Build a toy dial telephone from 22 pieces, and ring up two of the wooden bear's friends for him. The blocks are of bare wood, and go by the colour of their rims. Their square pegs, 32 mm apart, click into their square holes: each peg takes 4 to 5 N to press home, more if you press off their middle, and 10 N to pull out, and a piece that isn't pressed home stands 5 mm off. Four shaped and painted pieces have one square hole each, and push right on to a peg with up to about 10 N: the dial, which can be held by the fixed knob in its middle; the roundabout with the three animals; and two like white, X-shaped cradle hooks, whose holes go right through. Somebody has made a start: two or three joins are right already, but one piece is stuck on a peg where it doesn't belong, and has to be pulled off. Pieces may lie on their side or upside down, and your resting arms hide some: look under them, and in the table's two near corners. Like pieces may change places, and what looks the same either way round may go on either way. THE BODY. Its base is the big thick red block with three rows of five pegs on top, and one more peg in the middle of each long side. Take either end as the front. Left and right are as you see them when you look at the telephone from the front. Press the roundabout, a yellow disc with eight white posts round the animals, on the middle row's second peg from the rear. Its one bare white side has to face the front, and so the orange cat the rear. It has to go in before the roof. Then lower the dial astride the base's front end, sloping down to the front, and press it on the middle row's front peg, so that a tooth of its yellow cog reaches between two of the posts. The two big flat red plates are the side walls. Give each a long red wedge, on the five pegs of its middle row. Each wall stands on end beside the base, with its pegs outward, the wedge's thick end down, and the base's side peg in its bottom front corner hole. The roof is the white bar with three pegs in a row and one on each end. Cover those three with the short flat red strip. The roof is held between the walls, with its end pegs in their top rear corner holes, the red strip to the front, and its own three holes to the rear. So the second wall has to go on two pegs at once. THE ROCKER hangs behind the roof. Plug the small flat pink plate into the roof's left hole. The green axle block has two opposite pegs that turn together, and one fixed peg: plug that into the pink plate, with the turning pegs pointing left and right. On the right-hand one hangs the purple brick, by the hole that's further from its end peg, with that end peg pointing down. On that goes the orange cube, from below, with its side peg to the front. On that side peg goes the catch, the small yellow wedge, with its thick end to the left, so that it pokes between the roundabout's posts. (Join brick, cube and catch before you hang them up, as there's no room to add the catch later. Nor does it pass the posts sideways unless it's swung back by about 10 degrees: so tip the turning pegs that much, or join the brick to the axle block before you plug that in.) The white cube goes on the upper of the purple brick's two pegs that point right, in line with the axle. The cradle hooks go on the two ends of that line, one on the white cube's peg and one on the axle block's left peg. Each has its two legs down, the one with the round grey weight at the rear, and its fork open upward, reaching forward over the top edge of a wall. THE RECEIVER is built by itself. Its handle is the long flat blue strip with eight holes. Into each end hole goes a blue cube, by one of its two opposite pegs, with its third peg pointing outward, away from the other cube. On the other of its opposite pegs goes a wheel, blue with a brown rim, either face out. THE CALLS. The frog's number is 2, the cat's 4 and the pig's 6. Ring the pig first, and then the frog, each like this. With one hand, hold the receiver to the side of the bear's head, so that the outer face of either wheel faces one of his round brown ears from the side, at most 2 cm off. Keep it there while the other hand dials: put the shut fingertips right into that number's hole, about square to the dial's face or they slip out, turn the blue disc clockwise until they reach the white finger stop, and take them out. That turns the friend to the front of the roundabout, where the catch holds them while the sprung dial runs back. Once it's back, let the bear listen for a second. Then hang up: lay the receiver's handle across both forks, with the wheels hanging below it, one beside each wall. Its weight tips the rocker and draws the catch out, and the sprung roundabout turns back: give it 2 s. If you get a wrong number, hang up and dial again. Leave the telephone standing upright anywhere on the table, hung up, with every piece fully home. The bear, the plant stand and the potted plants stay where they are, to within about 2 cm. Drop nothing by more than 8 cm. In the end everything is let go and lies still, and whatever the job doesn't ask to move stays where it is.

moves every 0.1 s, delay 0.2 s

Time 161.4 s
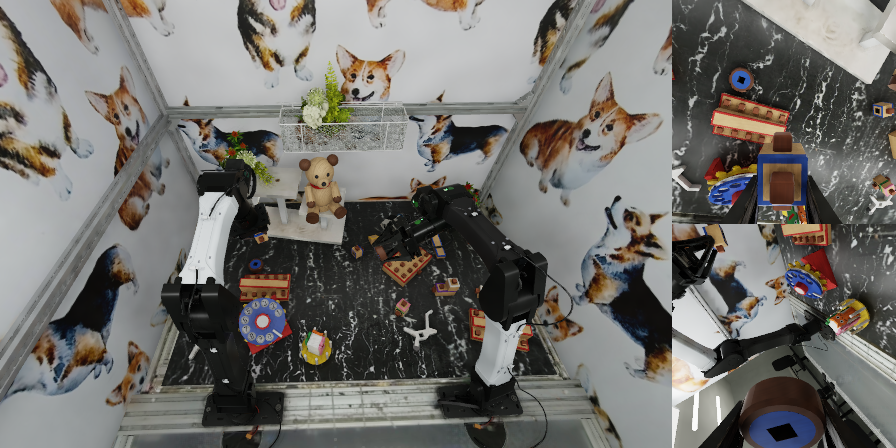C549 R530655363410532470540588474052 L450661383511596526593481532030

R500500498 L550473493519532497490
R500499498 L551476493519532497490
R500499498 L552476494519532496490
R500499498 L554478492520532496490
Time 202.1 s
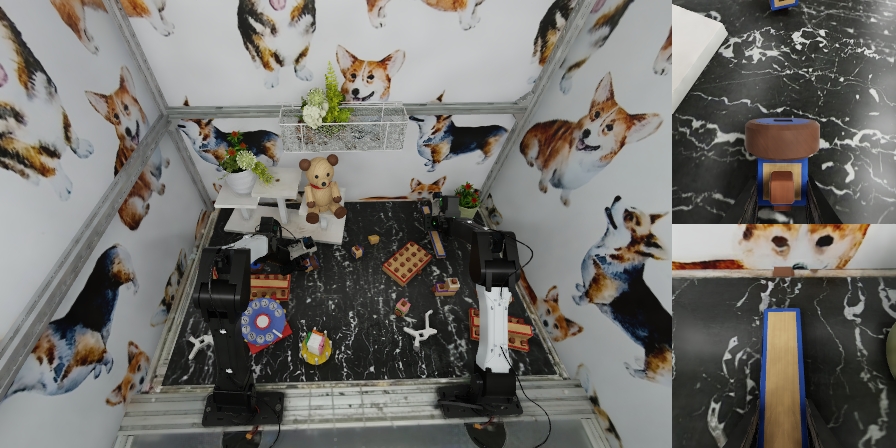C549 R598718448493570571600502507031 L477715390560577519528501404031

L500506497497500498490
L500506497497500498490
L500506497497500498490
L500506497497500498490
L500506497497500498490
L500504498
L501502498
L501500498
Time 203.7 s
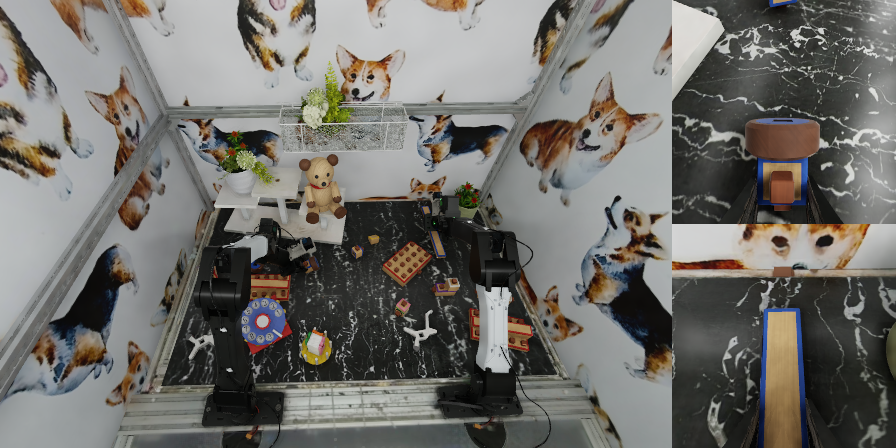C549 R598718448493570571600502507031 L477716389562576518529499404039

hold
hold
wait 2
L496495499
L491490498
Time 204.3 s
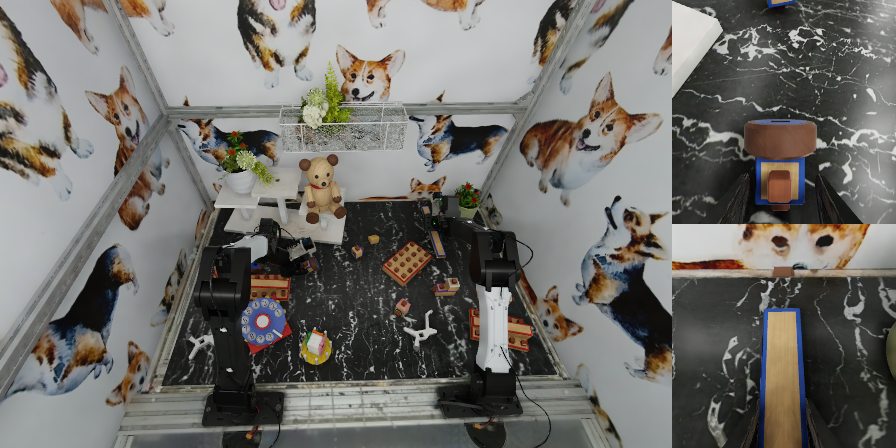C549 R598718448493570571600502507031 L477716389562576517528498404047

L486480496501500502500
L482469496502500503500
L492461498505500510507
L502456500508499517507
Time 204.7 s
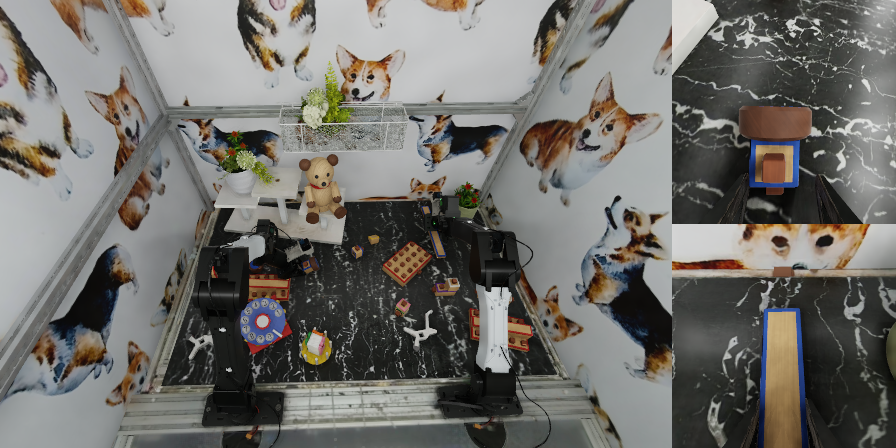C549 R598718448493570571600502507031 L475717387562577515529495405047

L510461501510497523510
L515468500510494526507
L513479501512490526509
L507486503514487526505
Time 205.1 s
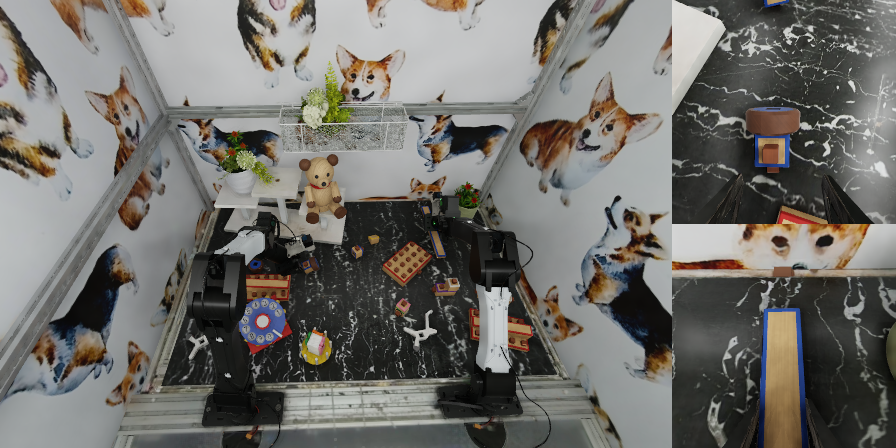C549 R598718448493570571600502507031 L476707385552584518529503404058

L502493505515485523506
L500495508516485521500
L497496513516486515500
L496494516515488511500
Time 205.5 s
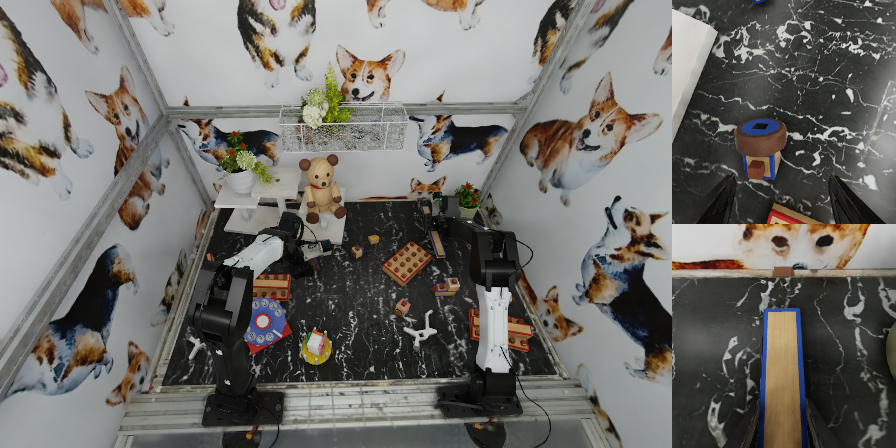C549 R598718448493570571600502507031 L481706383533591525530515406066

L497491518514490507500
L497488517513492505500
L498490515511494503500
L499493513508496502500
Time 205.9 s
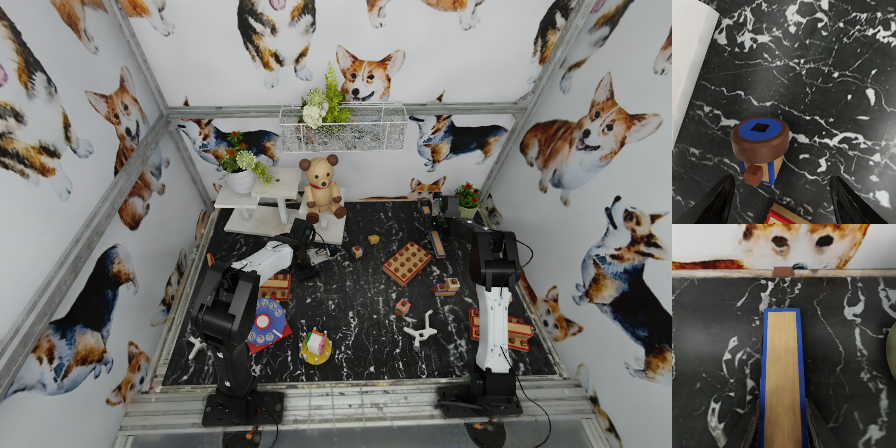C549 R598718448493570571600502507031 L482710383519592534534526410067

L501495512507497501500
L501495511507497501500
L501496509506497502500
L500497508505497502500
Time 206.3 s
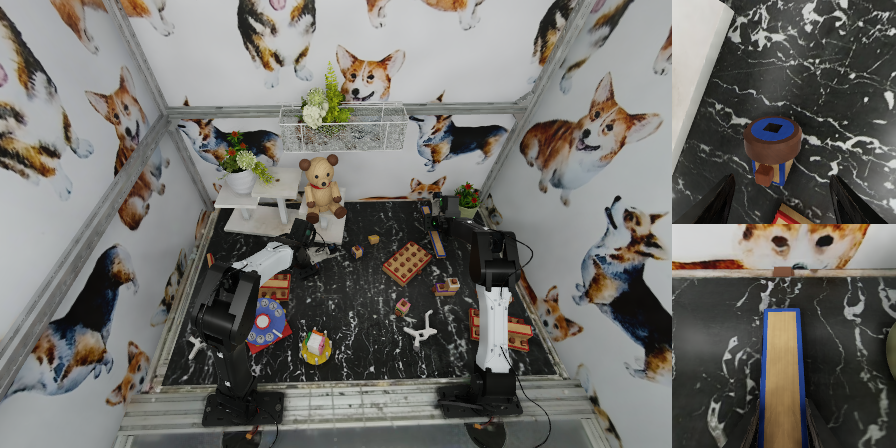C549 R598718448493570571600502507031 L482710385517591538537530412067

L500497506504498502500
L500497506504498502500
L500497506504498502500
L500497506504498502500
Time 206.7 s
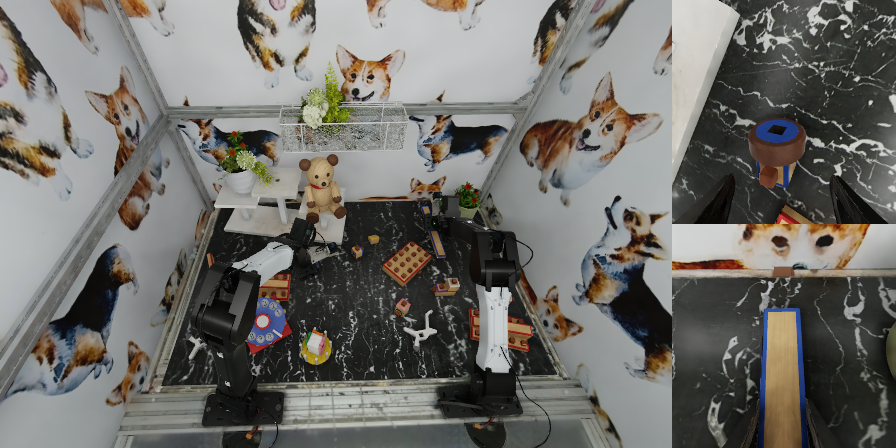C549 R598718448494570571600502507031 L482709386517590540537531413067

L500497506504498502500
L500497506504498502500
L500497506504498501500
L500498504503499501500
L500499502
hold
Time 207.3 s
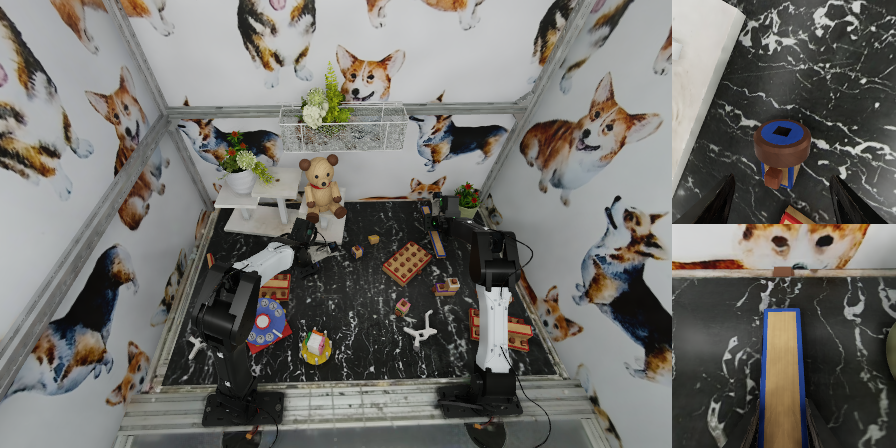C549 R598718448494570571600502507031 L482709387515590542537534414067

hold
hold
L501505503
L502510507501499500500
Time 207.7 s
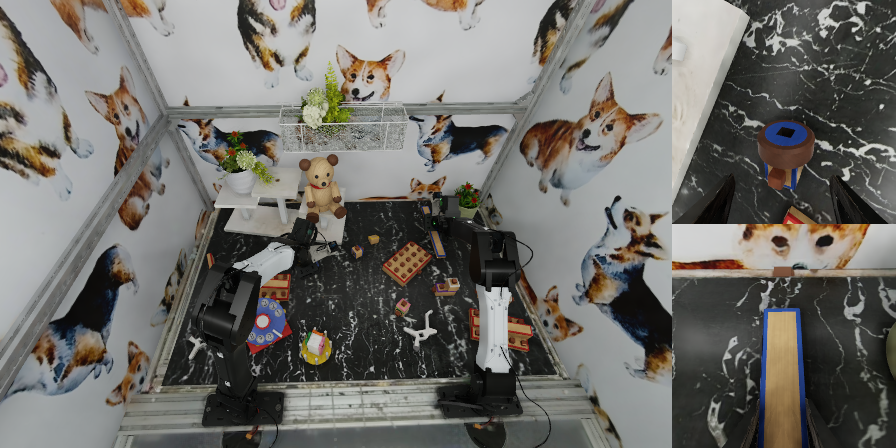C549 R598718448494570571600502507031 L482709388515589543537535414067

L504515510
L504516510
L504511508
L504507508
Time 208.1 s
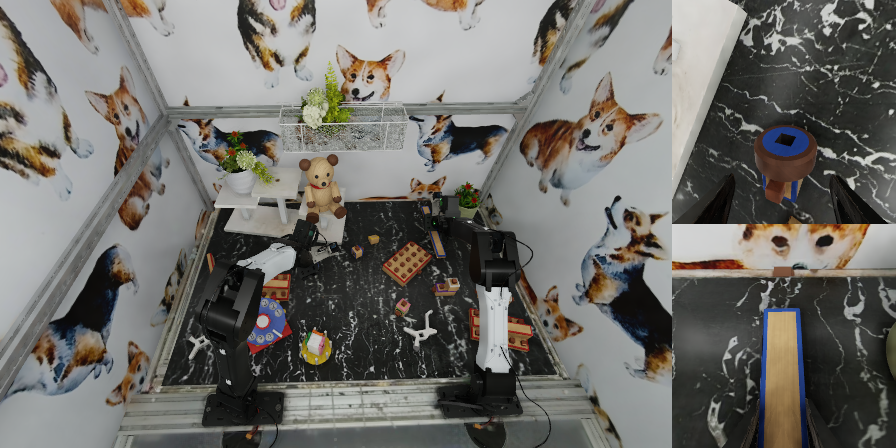C549 R598718448494570571600502507031 L482712389514589543538535414067

L504505508
L504506507
L503504506
L503503506
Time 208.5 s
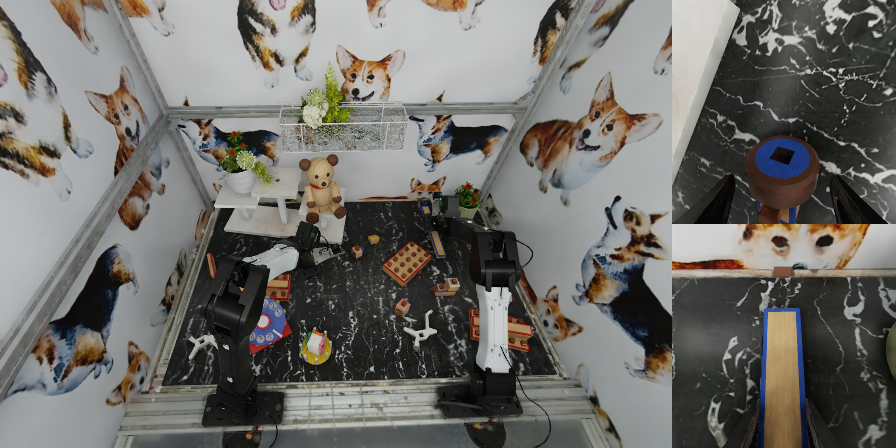C549 R598718448494570571600502507031 L483716391514589543538535414067

L503503506
L503503505501500500500
L503503504
L502501504
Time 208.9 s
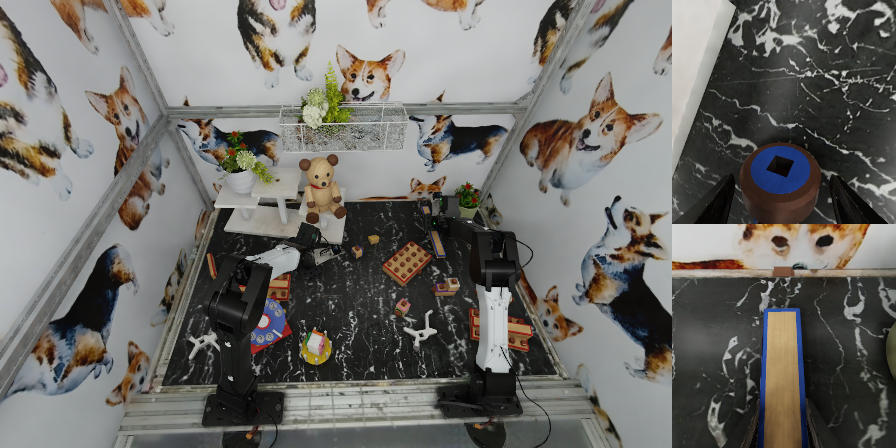C549 R598718448494570571600502507031 L484718391514589543538535414067

L502499504
L501499504
L501499503
L501499503
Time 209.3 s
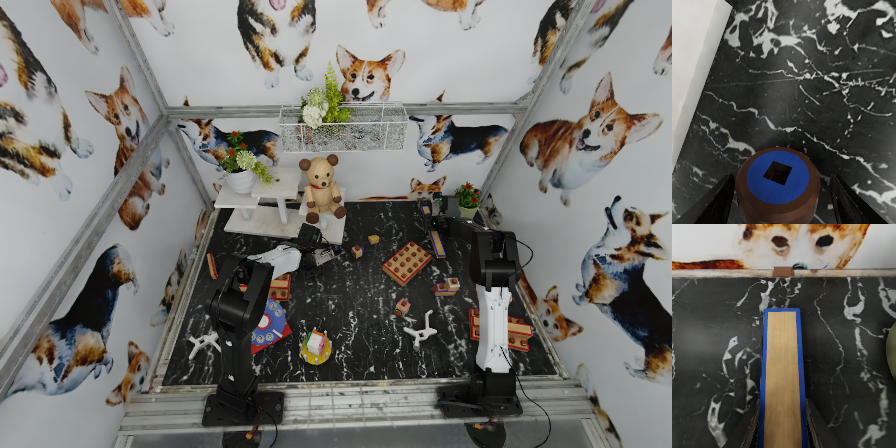C549 R598718448494570571600502507031 L484718392514589543538536414067

L501499503
L501499503
L501499503
L501499503
L501498503
L501496503
L501496503
L501496503
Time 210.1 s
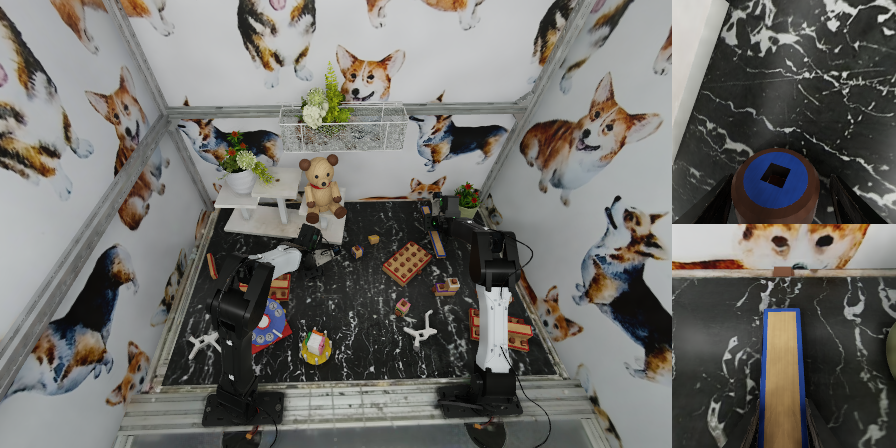C549 R598718448494570571600502507031 L484719392513589543538535414067

L501496503
L501496503
L501496503
L501496503
L501497502
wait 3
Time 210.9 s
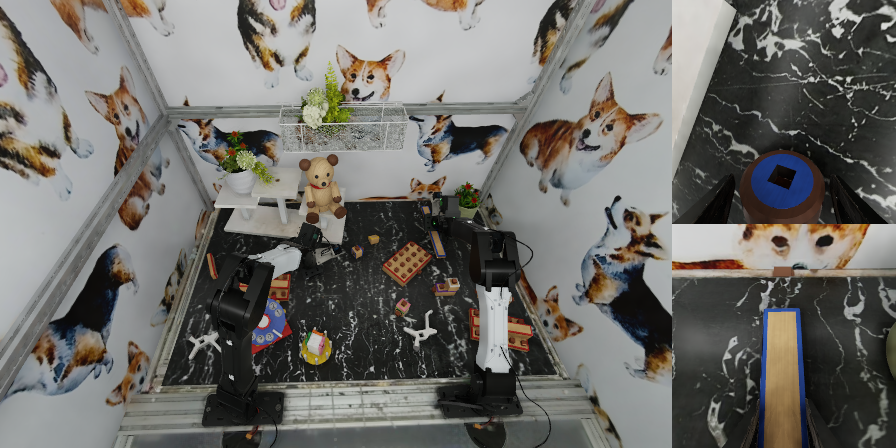C549 R598718448494570571600502507031 L484718392514589544538536415067

L500500499499501500460
L500500499499500500460
L500500499499500500460
L499501499499500500460
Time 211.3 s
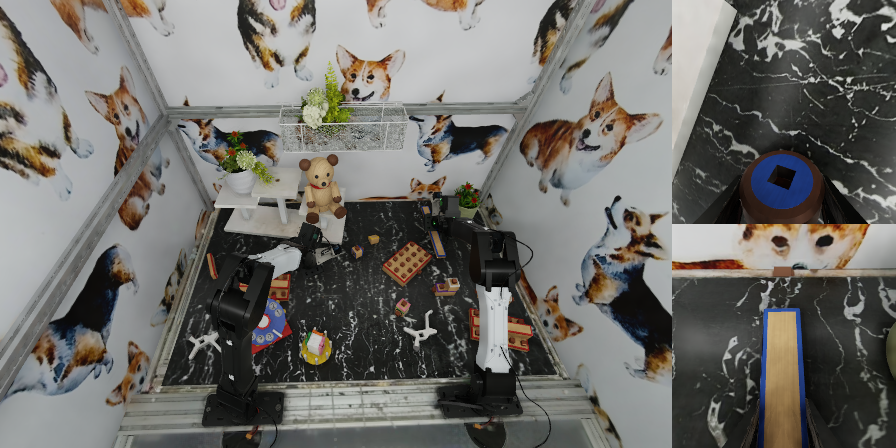C549 R598718448494570571600502507031 L484718393514589544538536415051

L499501498499501501460
L499501498
L499501498
L499502498
L499501498
L499501499
hold
L500494499
L500487499
R500493501 L499475498499500500490
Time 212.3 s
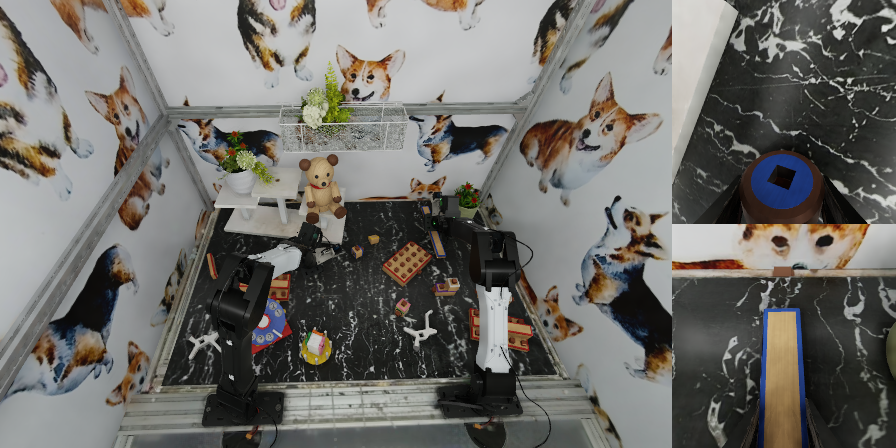C549 R598718448494570571600502507031 L484718393514589544538536415051

R500486501 L498463496
R500473501 L490455482495495495490
R500459501 L482449470492491491490
R493448499502497499490 L481457463489489488490
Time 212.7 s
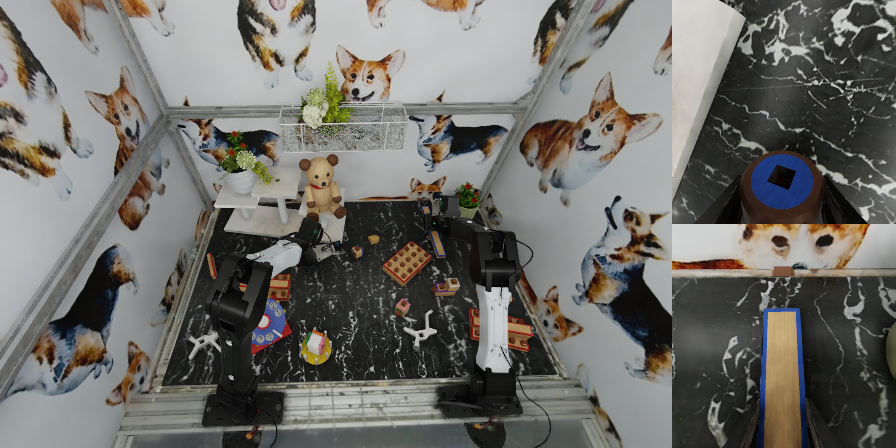C549 R598718448494571571600502507031 L485713393513590542538534414051

R485439500505493499490 L480468463487487487490
R481433504509492499490 L484482466487488488490
R474426507514489499490 L488491469486489489490
R478432513516491499490 L493495476489492492490
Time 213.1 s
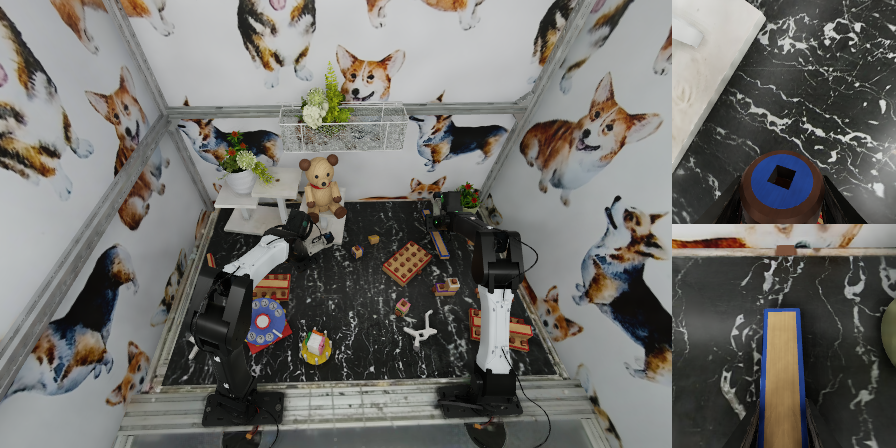C549 R597715442493578562600503508031 L480700385517591537550525417051

R476431511517489499490 L493496478489492491490
R474433507517488499490 L493494479490491490490
R479442508515490499490 L494493483492492492490
R475437506517488499490 L494492484492492491490
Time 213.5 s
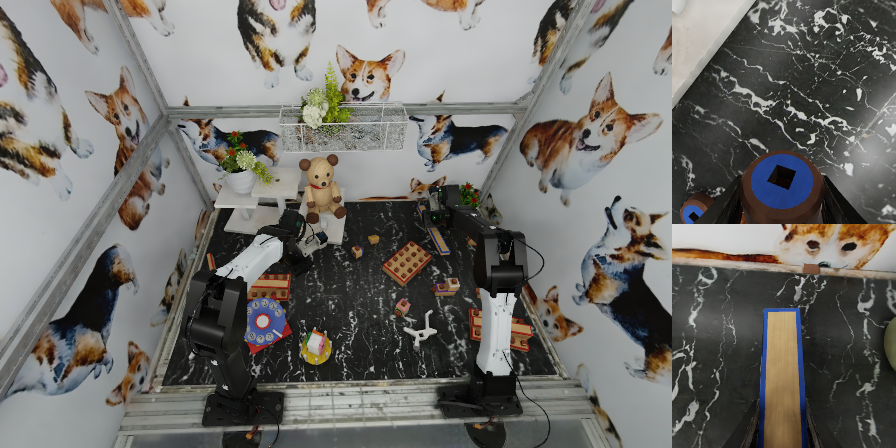C549 R591705439488577562599502517031 L477700380520594529558512420051

R472434504518487499490 L495492483491491491490
R468430499518485499490 L494492483490489489490
R474434505518488500490 L495491486492491491490
R473433504519487500490 L497490487492491491490
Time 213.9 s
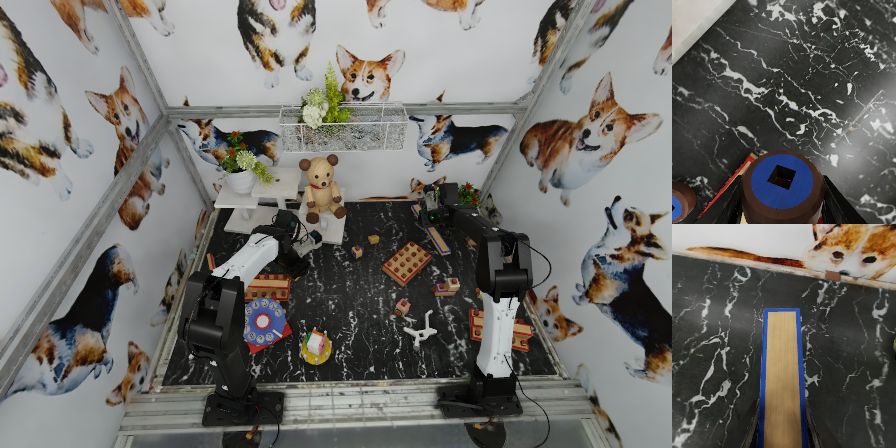C549 R584699435483577562597501526031 L475700377523594523566502425051

R473436500518487500490 L497489487492491490490
R470436493518485499490 L497489487491489489490
R474440499518487500490 L497490489493491491490
R472438498519487501490 L498490489492491491490
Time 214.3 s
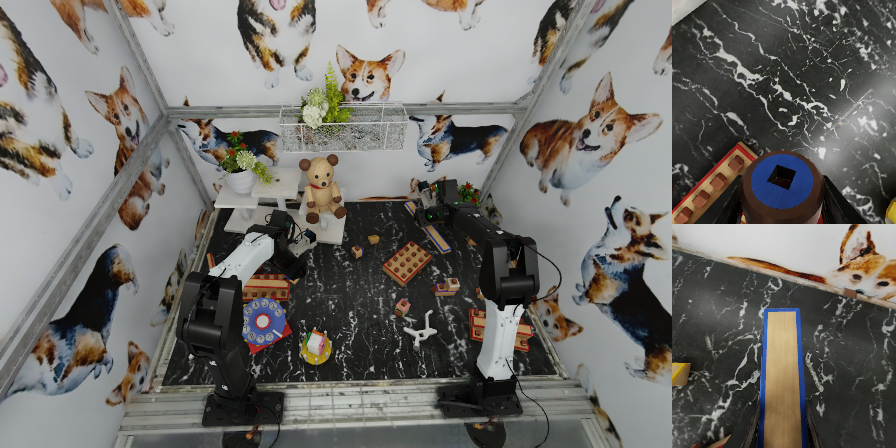C549 R577691430477575562593499537031 L474700375527595518572492431051

R472438496519486501490 L499489489491491490490
R470438490518485500490 L497490488490489489490
R474441496518487501490 L498492489492491491490
R472440494519486501490 L499495488490491491490
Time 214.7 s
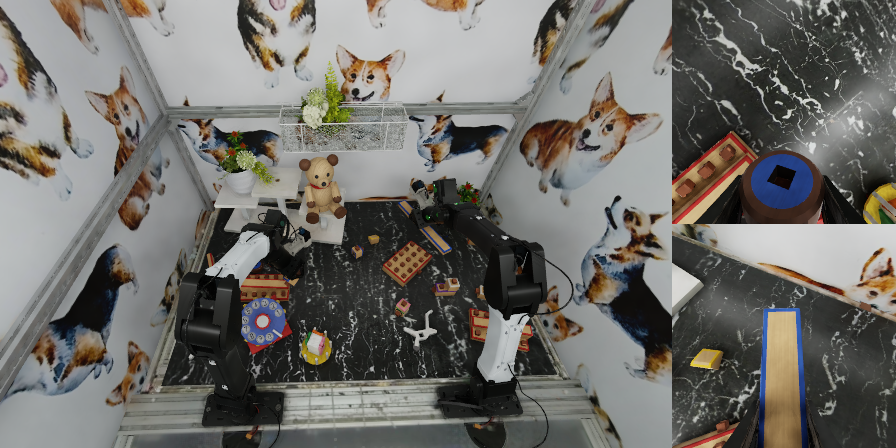C549 R570685424470573561588496547031 L473698373532594514578482440051

R471443491519485501490 L499495488489490491490
R468443485519483501490 L498494488488489490490
R472446492518486502490 L498496490490491491490
R471446492520485502490 L499498489489491491490
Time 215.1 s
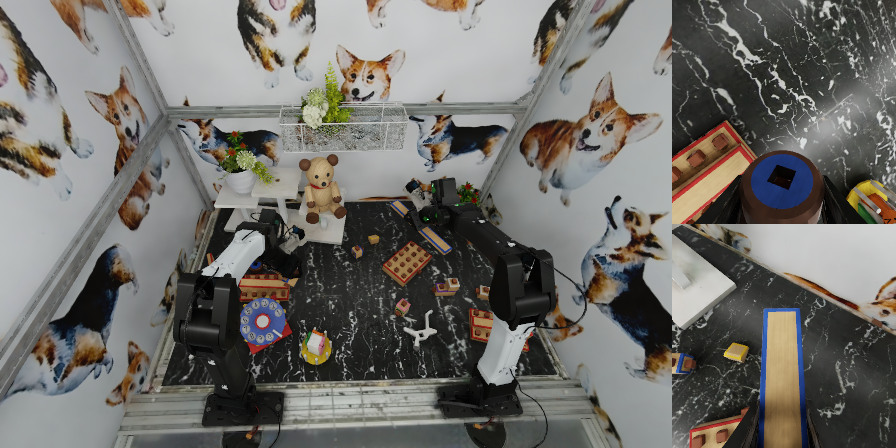C549 R563678418464571560582493557031 L472697372536593511582474449051

R469448490521484502490 L500498489487489490490
R467450488520483502490 L499497489487488489490
R460446487523480502490 L498496490485487488490
R458444488524479503490 L498495489484486488490
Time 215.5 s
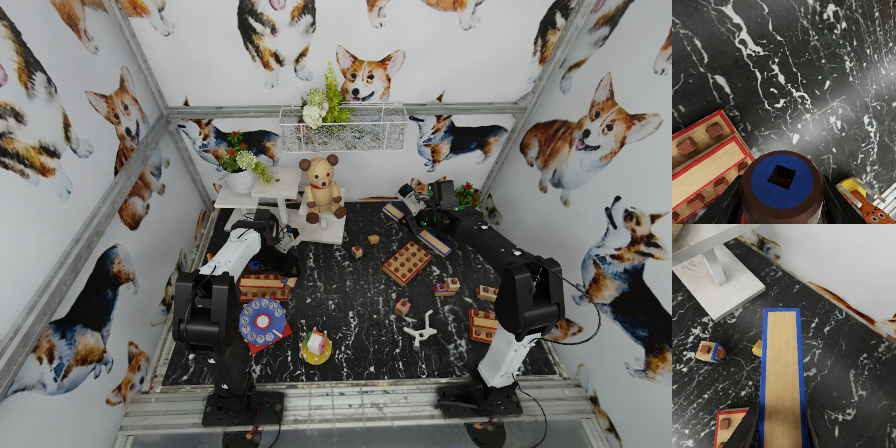C549 R556674410457569557573490567031 L470696371541591507584465460051

R464449490523481503490 L500495490486488489490
R461451492524480504490 L500495489485487488490
R458453492525479505490 L500494489484486487490
R463455495524482505490 L500494490485487488490
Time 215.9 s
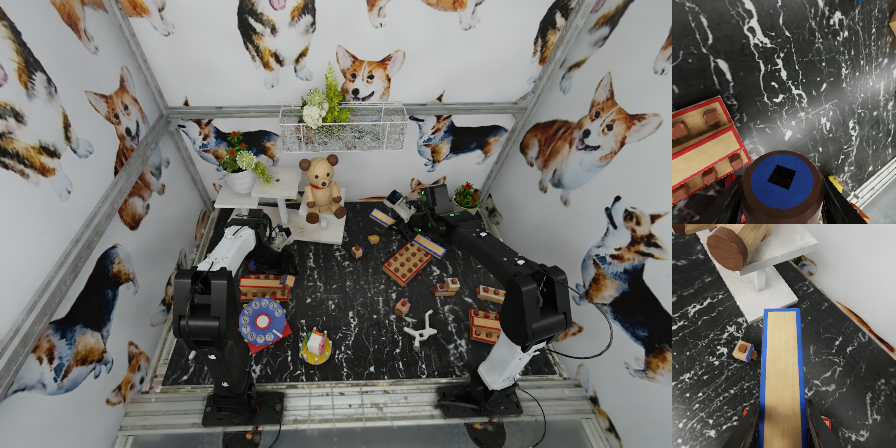C549 R547671403448567553562486578031 L469695371547588504586456473051

R459455495525480506490 L500494491485486488490
R456455496526480506490 L501492490484486487490
R461455498525482507490 L501493491485488488490
R457459497525481507490 L500492493485487488490
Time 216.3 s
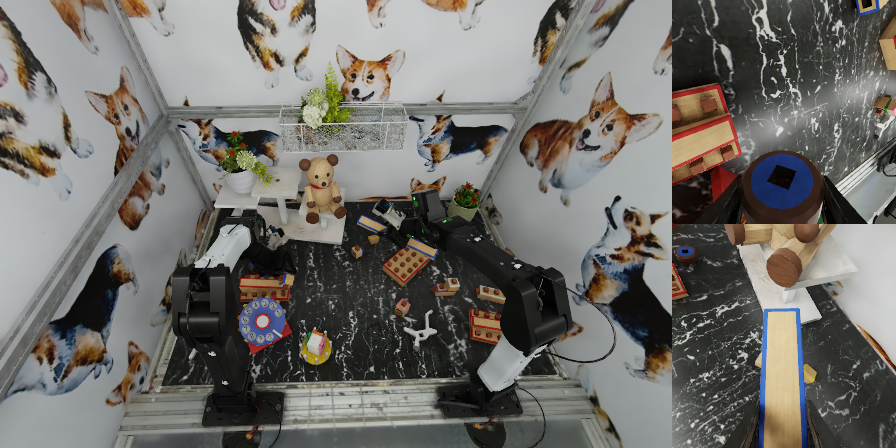C549 R537671397440564548547480586031 L468695371553585501584447489051

R455463498526480508490 L501492493484486487490
R459464501524483508490 L501492493485487488490
R455471500524482508490 L501491494484487488490
R453477502523481508490 L501491494484487487490
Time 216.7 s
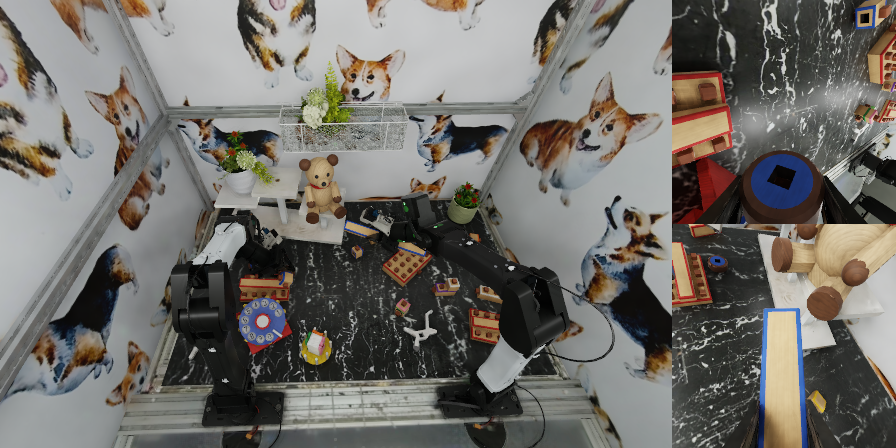C549 R527670392432560543533472590031 L467694371560580499580441506051

R454482503522482508490 L501491494485487488490
R452486500522482508490 L500491495484487487490
R452484498522481509490 L500490496483486487490
R453481497522482510490 L500491498484487487490
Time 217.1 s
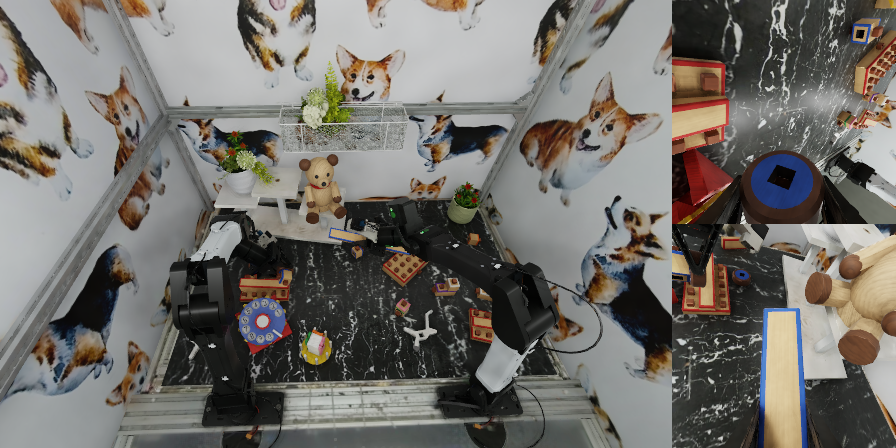C549 R515672388424555535516463592031 L465692372566575499573436524051

R452482495523482511490 L500491497484486487490
R452482493523482511490 L500491498483486486490
R454482493523482511490 L500490499484486486490
R454484491522482512490 L499492504482485485490
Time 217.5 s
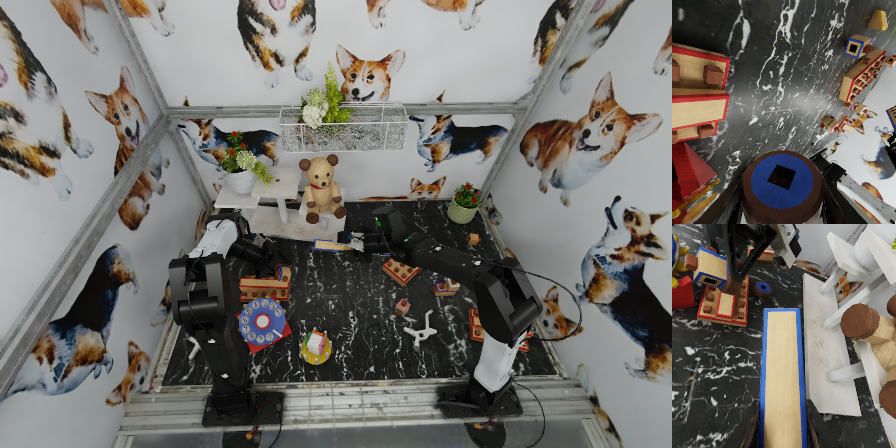C549 R503678383418551527502456590031 L464692374572569499564434539051

R455485489522482512490 L499492507480484484490
R465479494520486512490 L500493504483487486490
R468479495519487512490 L501497509483486486490
R472478498517489512490 L501500512482486486490
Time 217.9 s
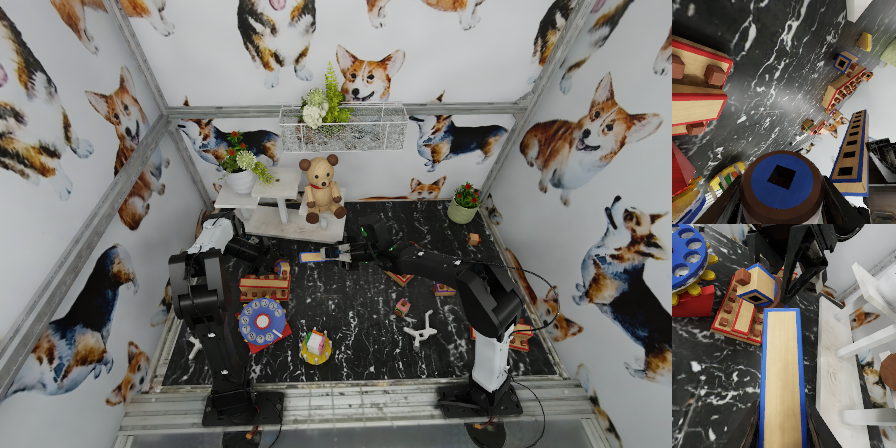C549 R493683377414548518489448585031 L462692378578563501552435555051

R475478500516491512490 L501500513484488487490
R479479504514493511490 L501502512485489487490
R481475507513495511490 L501500509486490488490
R484474510512496511490 L501499509488491489490
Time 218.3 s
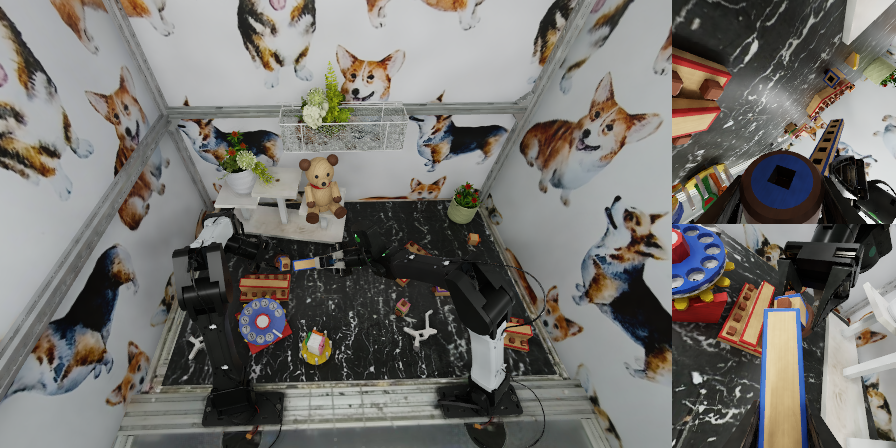C549 R488686375412545513483443580031 L461694383582557502541438567051

R485474510511497510490 L501499507489491490490
R485471510511497510490 L501497503491493491490
R485469510512497511490 L502495501491493491490
R485467510512497511490 L503493502491493490490
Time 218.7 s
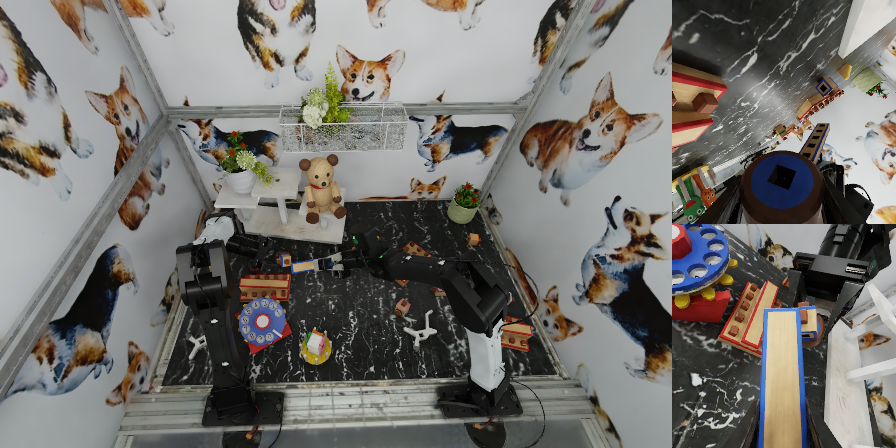C549 R487688375412545513482443580031 L461696387585553503534442574051

R486467510512497511490 L504492499492494491490
R486466509512497511490 L504490496493495492490
R486466509512497511490 L505489493495496493490
R486467509512497511490 L504490492495497494490
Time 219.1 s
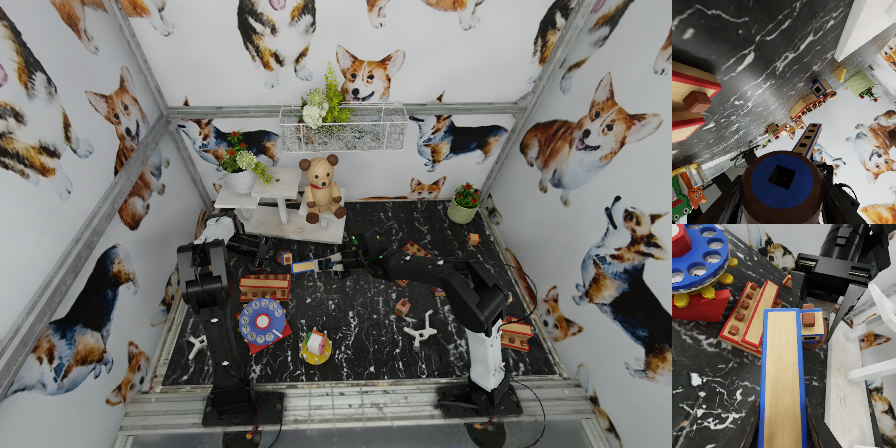C549 R487689375412545513482443580031 L462696388586550505528444578051

R486467509511497510490 L504490492496498494490
R486467509511497510490 L504489492496498495490
R486468509511497510490 L504489492497498495490
R486468509511497510490 L504489492497498495490
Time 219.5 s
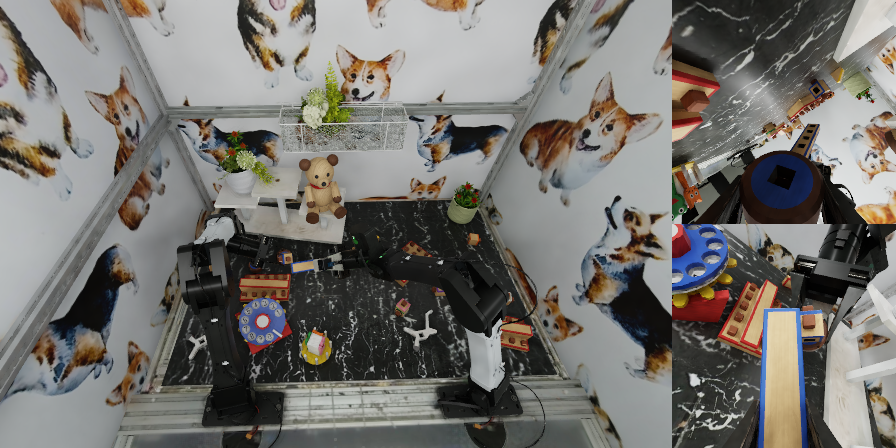C549 R487688375411545513482442580031 L462696388587549505527445579051

R486467509511497510490 L504489492497498495490
R486467509511497510490 L504489491497499495490
R486467509511497510490 L504488491497499495490
R486468509511497510490 L504488491497499495490
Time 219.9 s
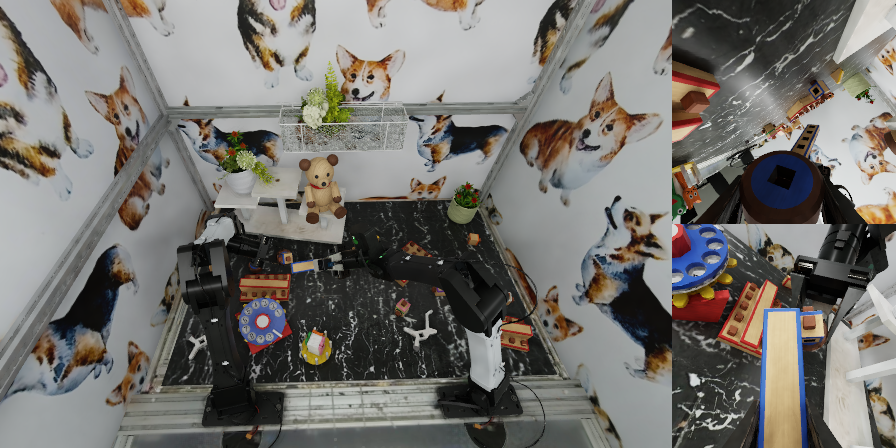C549 R487688375411545513482442580031 L462696389587550505526445580051

R486468509511497510490 L504488491497499495490
R488469508510497510490 L504488491497499495490
R489472507510498509490 L504488491497499495490
R489473507509498509490 L503489492497499495490
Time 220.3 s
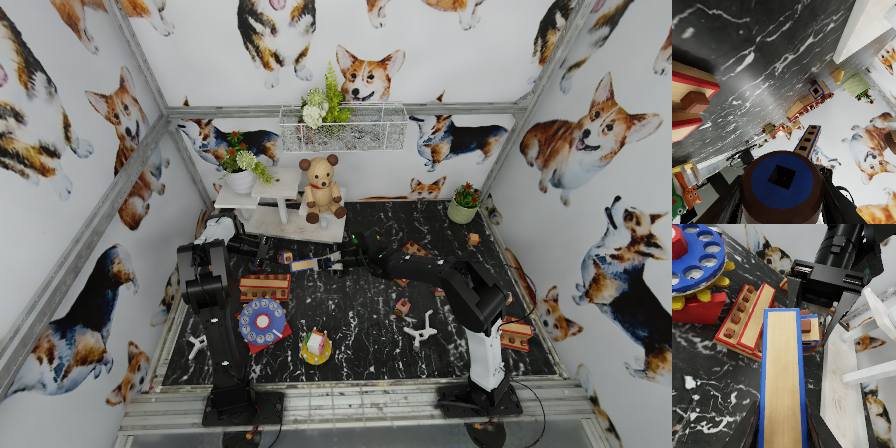C549 R486687375411543513482441579031 L462696388587549505526445580051

R490474507509498509490 L502491494498499496490
R490474507509498508490 L501494496
R490474507509498508490 L500496497
R490475507509498508490 L499496498
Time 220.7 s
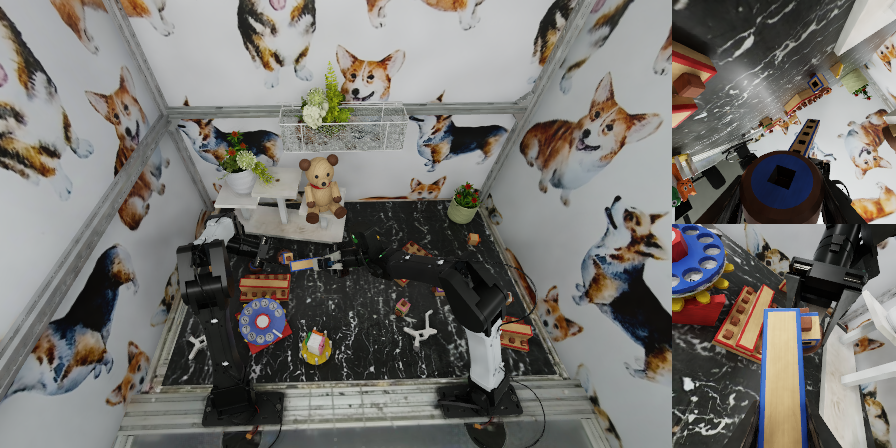C549 R486687375410543513483440578031 L463694387588546505524447581051

R490475507509498508490 L499496499
R490475507509498508490 L499496499
R490475507509498508490 L499497499
R490475507509498508490 L499497499
R490475507509498508490 L499497499
R491476507508499507490 L499497499
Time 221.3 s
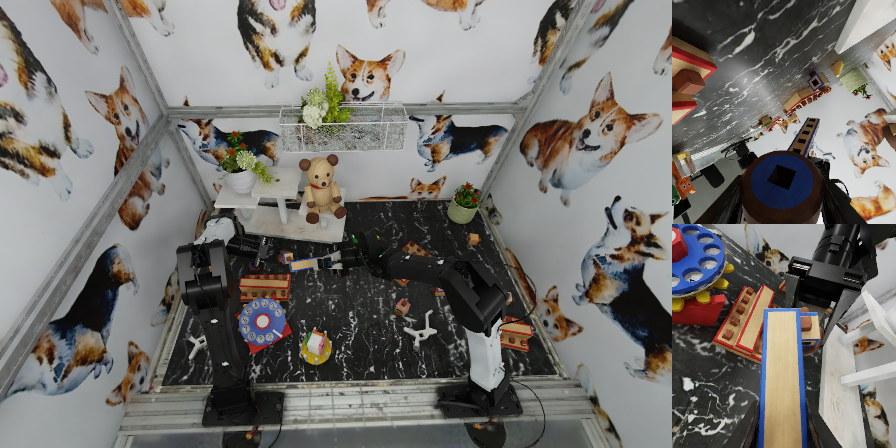C549 R486686375410542513482440578031 L463694387589546505523447582051

R493481505506499506490 L499497499
R496488503504499504490 L499497499
R497493501503500503490 L499498499
R498495501502500502490
